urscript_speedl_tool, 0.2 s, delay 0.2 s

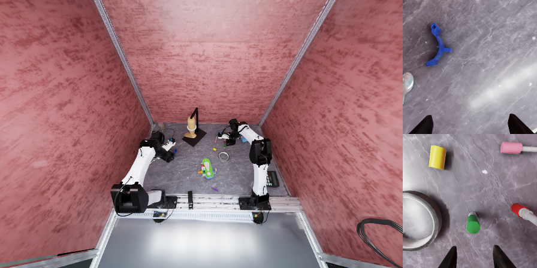R 236 793 563, -21 98 7, 26 -1 96, 36. L -221 706 388, 19 95 26, 85 -2 -53, 74. Camera 873, 1 77 64, 100 -1 0

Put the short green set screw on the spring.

speedl(in_tool([-0.004, -0.001, -0.001, -0.02, 0.01, 0.00]), a=5) # right
rq_move(158) # right
speedl(in_tool([0.000, 0.000, 0.000, 0.00, 0.00, 0.00]), a=5) # left
rq_move(52) # left
